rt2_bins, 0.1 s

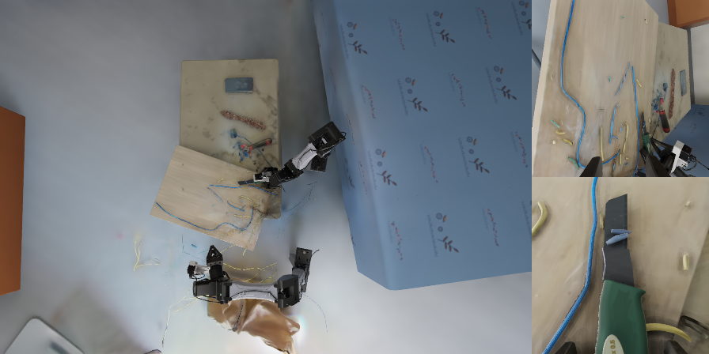R 279 -101 16, 67 20 -72, 29 -96 0, 63. L 429 272 207, 41 -70 -58, 1 -64 77, 32. Camera 227 90 1496, 2 -14 -99, -98 -19 0

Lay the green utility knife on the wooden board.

0 128 128 128 128 128 128 94 128 128 128 128 128 128 169
